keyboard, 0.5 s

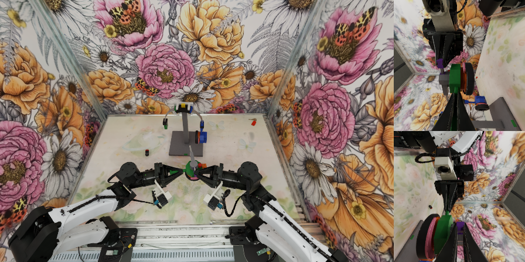R 4 605 298, -98 1 21, 0 -100 4, 11. L -72 640 322, 98 -2 20, 2 100 -1, 7. Camera 887, 0 77 64, 100 0 0

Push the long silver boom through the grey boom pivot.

R> d1 r3 w4 e2 j1 x11 L> d2 f3 s5 k1 e1 x7
